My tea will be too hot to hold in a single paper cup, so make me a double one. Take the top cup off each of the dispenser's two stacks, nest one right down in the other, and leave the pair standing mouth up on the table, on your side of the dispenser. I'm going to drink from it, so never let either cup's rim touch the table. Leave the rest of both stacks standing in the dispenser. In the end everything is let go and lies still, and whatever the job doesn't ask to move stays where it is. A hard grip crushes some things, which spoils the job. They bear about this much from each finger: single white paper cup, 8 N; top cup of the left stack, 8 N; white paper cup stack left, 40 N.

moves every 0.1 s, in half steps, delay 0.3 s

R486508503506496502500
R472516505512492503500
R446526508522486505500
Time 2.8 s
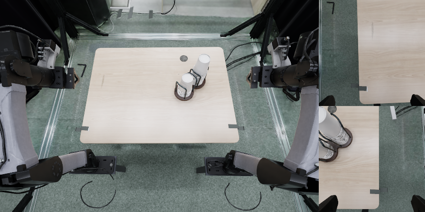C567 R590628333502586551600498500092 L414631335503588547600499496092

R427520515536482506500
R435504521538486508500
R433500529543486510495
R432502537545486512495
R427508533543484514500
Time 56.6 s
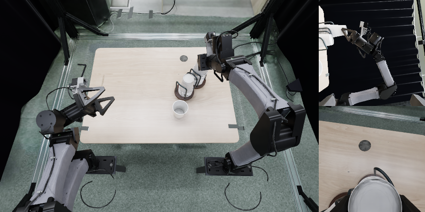C567 R552659379489573568599499517058 L456632321587489549494401489092

R498376502510500502500 L516496499
R496370508516500503500 L514494499
R496374496516502505500 L514492499
R498416466500502504500 L516492499506500502500
R500438452492502504500 L518490499506500502500
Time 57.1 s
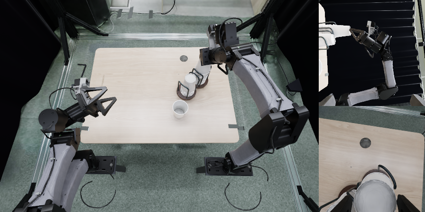C567 R552647378489575565599499517057 L458633321587490549493401491092

R483452445491502520500 L522488499506500502500
R467466441492504536500 L524486499508500504500
R453482438492504548500 L528484499508500504500
R445480434495504556500 L530480501510498502500
R439482439497504560500 L532476501510498502500
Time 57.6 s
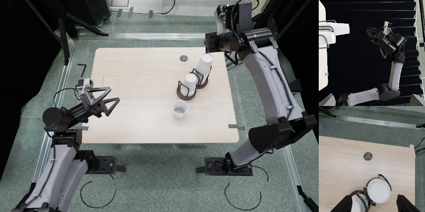C567 R552630377487571569599503515057 L461635321587491549494400493092

R436478451501504564500 L532472501512498501500
R434478459505504566500 L532470503512496501500
R432476463507504566500 L534468502512496501500
R432470465509504566500 L536468502512496499500
R431464469511504568500 L534468504512496499500
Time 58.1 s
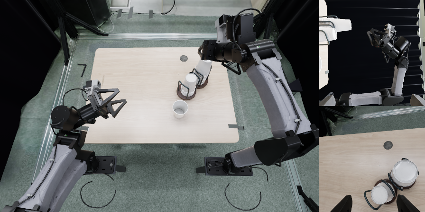C567 R544632366470571564594532509057 L467636321588493548495400494092

R433462469511506568500 L534468506512496499500
R435462469509506568500 L534470508512496499500
R435460469511504568500 L536470508512496499500
R437458469511504568500 L536468508512496497500
R438458467511504568500 L535462514512496497500
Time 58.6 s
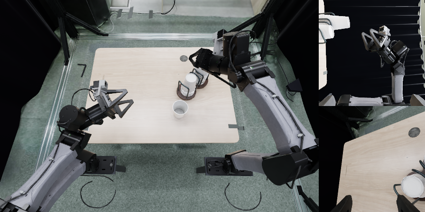C567 R534636358452560564579562502057 L474636320588493548495400493092

R440454467511506570500 L531458521512496497500
R442452467511506570500 L527452525512498497500
R444450466513506569500 L525450527514500497500
R463446478514506553500 L521450517516500495500
R471444481514508549500 L519452513514502495500
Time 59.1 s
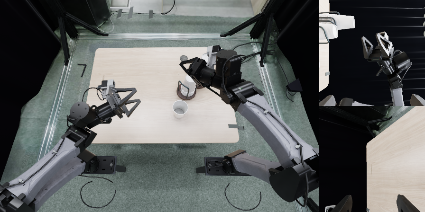C567 R524639352438543566554584496057 L481639323587497549499400497092

R477442485514508547500 L519448511516504493500
R477452479514508547500 L519446515516504493500
R485456483514508537500 L516452509516504493500
R491454486514508533500 L514448507516504493500
R495450486513508531500 L512444505518504493500
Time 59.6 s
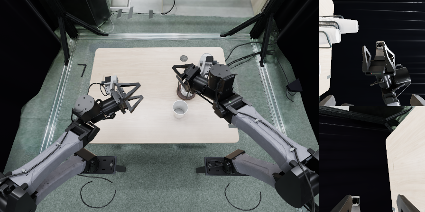C567 R515639347430526567530595494057 L483639328586501551501400501092

R493458484513506529500 L514444507518504493500
R493464482511506530500 L514450507516504493500
R493464482511506530500 L514454509514504495500
R493466482511506530500 L514454509514504495500
R499466486511506524500 L512452505516504493500
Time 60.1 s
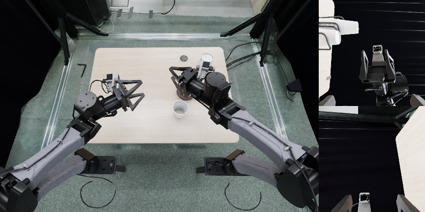C567 R511638345429516569515599493057 L485639330586503551502400502092

R504468490511504518500 L512458501514504493500
R508472494509504514500 L510458500514504493500
R506476494509504512500 L510458498516504493500
R506478494508504510500 L510458500516504493500
R506480492508502510500 L510456500516504493500
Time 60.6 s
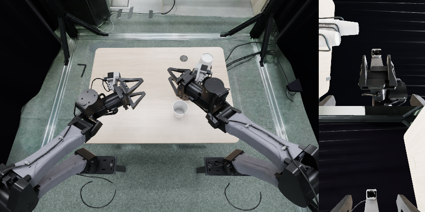C567 R509637344429509570507600494057 L485638331586503551502400502092

R506482492508502508500 L508458500514504493500
R506482494506500506500 L506466496512504495500
R502480494506500506500 L504480496508504498500
R502488496 L502494496
R500498498 L502500496
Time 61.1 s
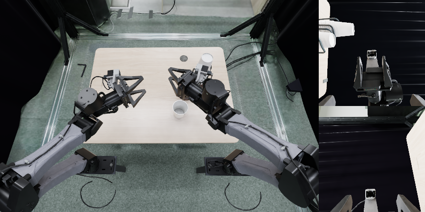C567 R510636343430505571504600496057 L486634332586498551500400498092

R500504500 L502502496
R500506500 L502502496
R500506500
R500504500
R500504500
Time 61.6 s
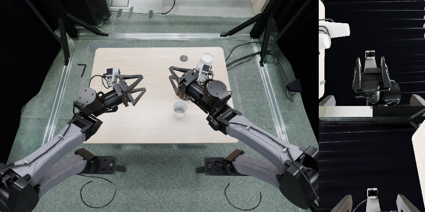C567 R510633343430502571501600499057 L486633332587497550499400496092

R500504500
hold
hold
R500504500
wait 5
R510506506500498492500
R523510511501498486500
R543514518507494474500
R557514523512490463500
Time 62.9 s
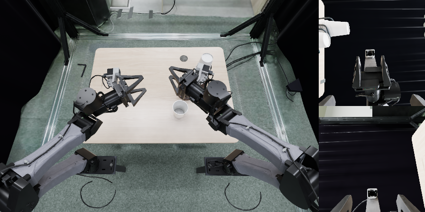C567 R510634343430502571502600498057 L486633331587497549499400496092

R563516525516484455504
R561514523520478451500
R535498510518476463500
R534498508518474461500
R541504514518474457500
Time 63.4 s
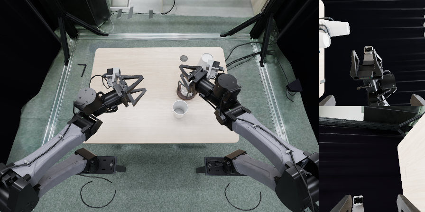C567 R522639349432513573518598499058 L486633331587497549499400496092

R533502513514478465500
R541512520514480461505
R545522520512476457505
R535516518510480465500
R545516520512480461500
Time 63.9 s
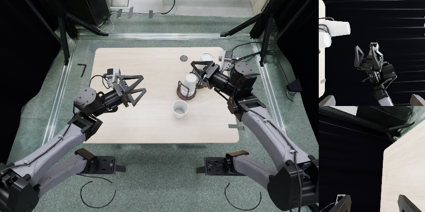C567 R534640353431522568540591511062 L486633331587498549500400496092

R547518518514476457500
R539512516510480465500
R549516520512480463505
R551522518512478459505
R539516516511478467500
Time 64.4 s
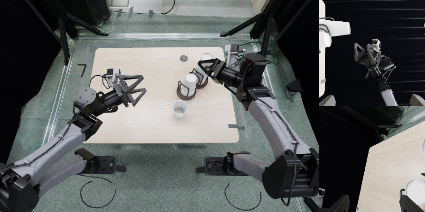C567 R545642358433533566557580518064 L486633331587498549500400496092

R549518520510480463500
R553522520512478461500
R541516516509480470500
R551520520510480465505
R553522522510478461505
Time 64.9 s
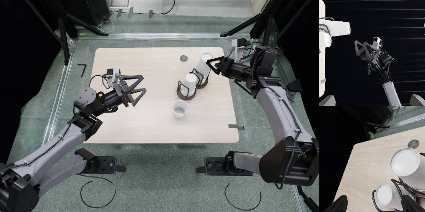C567 R557645363437544564573562528068 L486633331587498549500400496092

R543516520509480470500
R553524522508482466500
R557530525510482461500
R547526524507486468500
R555532530508486464505
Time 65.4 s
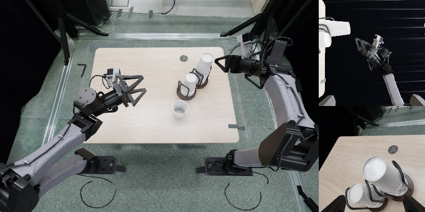C567 R566648368442551564581546537072 L486633331587498549500400496092

R557538531508484460505
R551530530509488468500
R552542536506488466500
R548550540508486464500
R544546542506488466500
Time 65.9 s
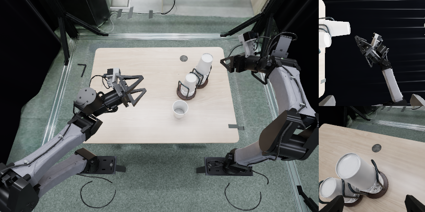C567 R576652374449558564586525545077 L486633331587498549500400496092

R530556547507490472500
R513558555509492478500
R503560562511492481500
R498548552509494486500
R488546545506494490500
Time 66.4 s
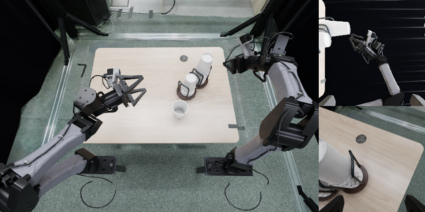C567 R583663380458565563586508550077 L486633331587498549499400496092

R486542537504496494500
R483548533
R483548529
R485546523
R487542519
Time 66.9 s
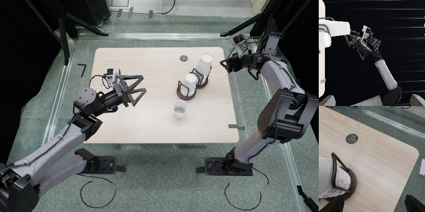C567 R582668386460565564585501552077 L486633331587498549499400496092

R489542517
R489542517
R489544515
R487544515494500502500
R490538510494500502500
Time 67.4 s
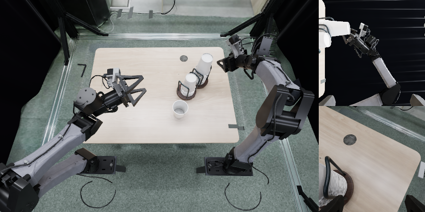C567 R580672390461565565585498553077 L486633331587498549499400496092

R492534508494500504500
R494530506494500504500
R494530504494500504500
R494530504494500504500
R494530502494500502500
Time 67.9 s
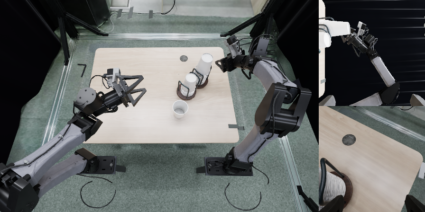C567 R579674391461565565585498553077 L486633331587498549499400496092

R494526502494500502500
R494516500
R498504500
hold
hold
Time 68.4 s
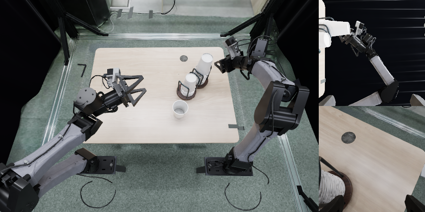C567 R578678391460566564585500553077 L486633331587498549499400496092

hold
R488498495
R478496491
R478496491
R480486493
R486476497506502500500
R488472495508502498500
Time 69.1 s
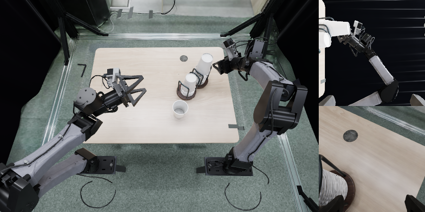C567 R575681390459567562584502553077 L486633331587498549499400496092

R486466495508500498500
R480464493508500498500
R476462491508498500500
R473464489508496500500
R478464491506496502500
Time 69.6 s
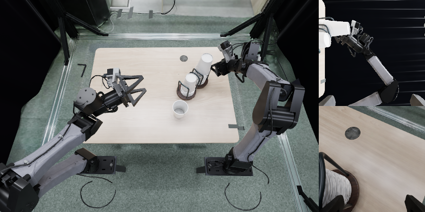C567 R574682390461568562585502552077 L486633331587498549499400496092

R480466491506496502500
R484466491504496502500
R484468491504496502500
R484466491504494502500
R484466491504494502500
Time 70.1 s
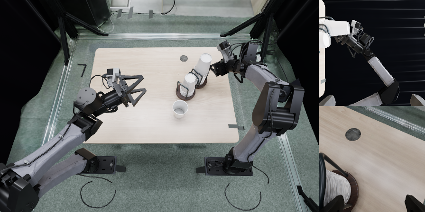C567 R573682389462567563586501551077 L486633331587498549499400496092

R484470491504496502500
R488480493
R492494492
R496506492
R496508492
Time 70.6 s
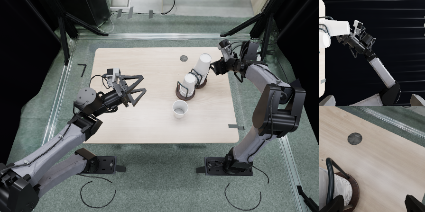C567 R571677389462565565586498552077 L486633331587498549499400496092

R496508494
R496508494
R498508494
R500506496
R500506498
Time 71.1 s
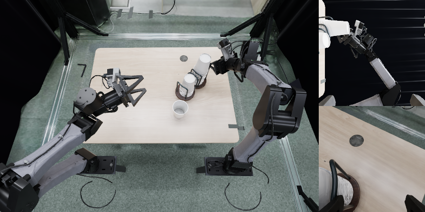C567 R571677389461565565585499552077 L486633331587498549499400496092

R500506498
R502504500
R502504500
hold
hold
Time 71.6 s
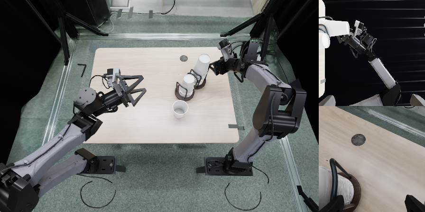C567 R570677388460565564585501553077 L486633331587498549499400496092

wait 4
R518494497
R534484492
R535454472500508498500
R532422454504514498500
R521384439510522496500
R515366433512532495500
R505374434508540496500
R497390434502546496500
R474428451498546496500
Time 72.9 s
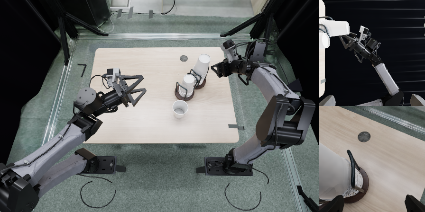C567 R572665378462565566588503548077 L486633331587498549499400496092

R471456469498544496500
R477476487498542496500
R504488500500538496500
R511486512504534494500
R511482518508530494500
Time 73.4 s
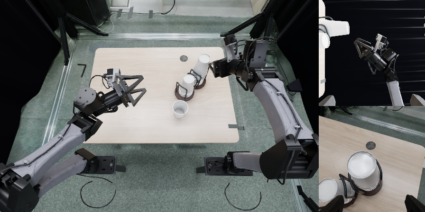C567 R561649367471565571593503536077 L486633331587498549499400496092

R501480520510526494500
R501478522512524495500
R507478524512522495500
R509478526512520495500
R509478528512520495500
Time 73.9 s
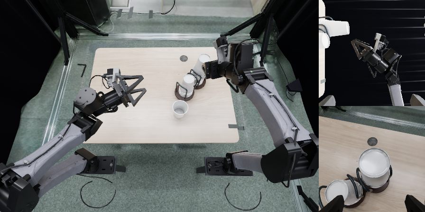C567 R555651365478568570596504527077 L486633331587498549499400496092

R507478530514518495500
R505478532514518495500
R512478534514518495500
R516478533514516495500
R520476535514516495500
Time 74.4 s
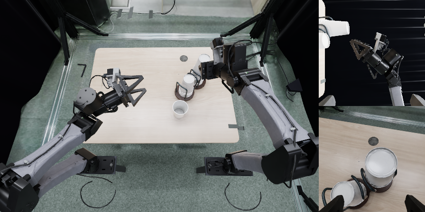C567 R552651364481568570597503523077 L486633331587498549499400496092

R520476533514514495500
R520476533514512495500
R518474533514512495500
R515472531514510495500
R511470528514508497500
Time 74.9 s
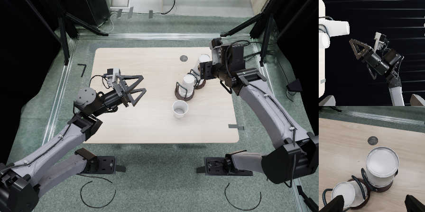C567 R552652364483569570598503521077 L486633331587498549499400496092

R507470520512506499500
R505478512508502502500
R502490506
hold
hold
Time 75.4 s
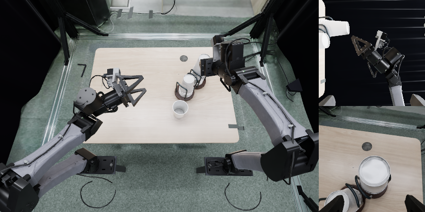C567 R554649368488565575599500516077 L486633331587498549499400496092

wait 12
R496512506496500498500
R497522514494500498500
R493538526490500496500
R493544530490500496500
R493538530490500496500
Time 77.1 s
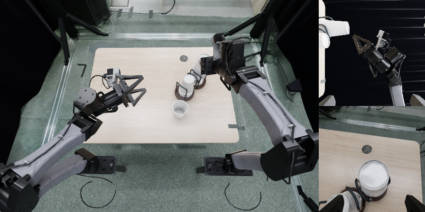C567 R553649369487565575599500517077 L486633331587498549499400496092

R495524520494500496500
R497514518
R499514514498500498500
R499516514
R499516516496500498500
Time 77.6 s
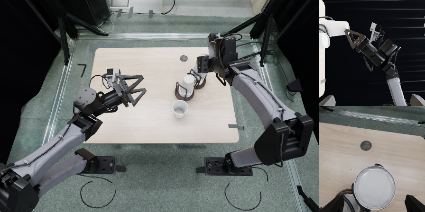C567 R552656374489570571599499516077 L486633331587498549499400496092

R499512516
R497510516
R499514512496500498500
R498512510
R498508506
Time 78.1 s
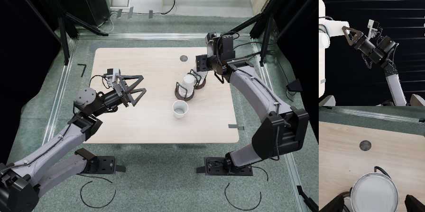C567 R552659377489572569599499516077 L486633331587498549499400496092

R500508498
R500506498
R500506498
R500506498
R500506498
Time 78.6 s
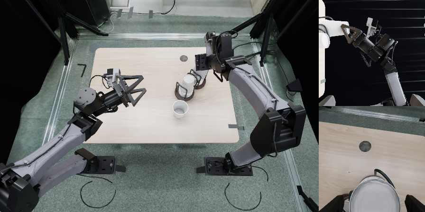C567 R551660379489572569599499516077 L486633331587498549499400496092

R500506498
R500506498
R500504498
R500504498
R500502496
hold
R500502498
R502502498
R502502498
hold
R500502498500500500478
R500500498500500500478
R500502498500500500488
R500500498
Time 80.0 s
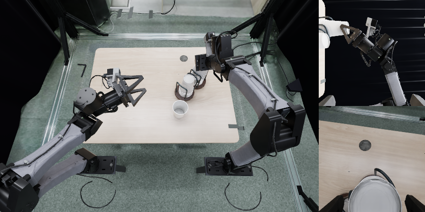C567 R551660379490573568599499516072 L486633331587498549499400496092

R502500500
R502500500
R500502498
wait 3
R500496498
R500490498
R498486496
R498482496
R498476496
R500472498
R498470500
R498468500
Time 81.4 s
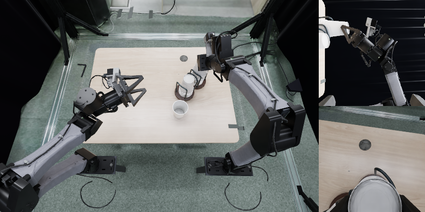C567 R551660378490573568599499516057 L486633331587498549499400496092

R498468500
R498470500
R498474500
R498476500
R498478500
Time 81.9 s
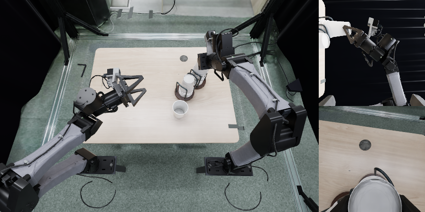C567 R552658378490573567599499516057 L486633331587498549499400496092

R498478500
R498478500
R498478502
R498480502
R498480504
R496482506506500502500
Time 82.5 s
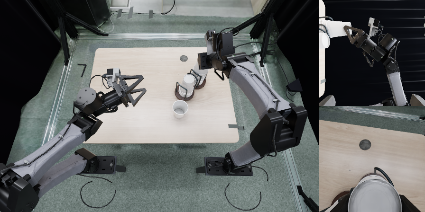C567 R552658378490574566599499516057 L486633331587498549499400496092

R496482506506500502500
R496482508508500502500
R496482508508500502500
R496484508508500502500
R496484508508500502500
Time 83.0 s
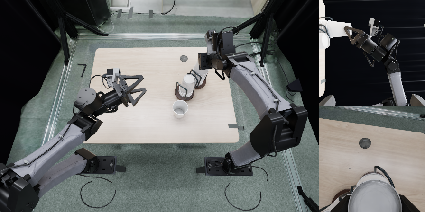C567 R552657377490575566599499516057 L486633331587498549499400496092

R496484508508500502500
R496484508506500502500
R496484506506500502500
R496484506506500502500
R498486506506500502500
R498486506506500502500
R498486506506500502500
R498486506506500502500
R500488506
R500488506
R502490504
R502492502
R502492502
R502494500
R502496500
